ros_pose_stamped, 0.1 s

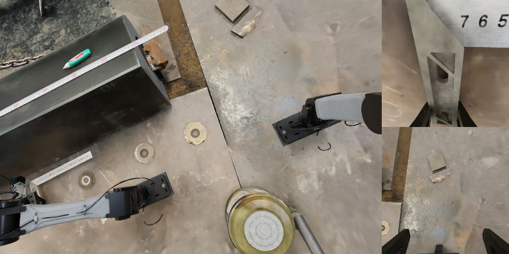R 271 -349 415, 48 -2 -88, -3 -100 1, 92. L 134 750 20, -5 14 -99, 3 -99 -14, 31. Camera -3 -10 855, 19 8 -98, -40 -90 -15
right_pose: {position: {x: 0.2710, y: -0.3486, z: 0.4149}, orientation: {x: 0.969, y: -0.013, z: 0.248, w: 0.007}}
right_gripper: {position: 0.0922}
left_pose: {position: {x: 0.1344, y: 0.7502, z: 0.0202}, orientation: {x: -0.997, y: -0.018, z: 0.022, w: 0.070}}
left_gripper: {position: 0.0315}

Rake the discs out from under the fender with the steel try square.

right_pose: {position: {x: 0.2711, y: -0.3486, z: 0.4150}, orientation: {x: 0.968, y: -0.013, z: 0.249, w: 0.007}}
left_pose: {position: {x: 0.1333, y: 0.7522, z: 0.0221}, orientation: {x: -0.997, y: -0.020, z: 0.021, w: 0.075}}
left_gripper: {position: 0.0281}
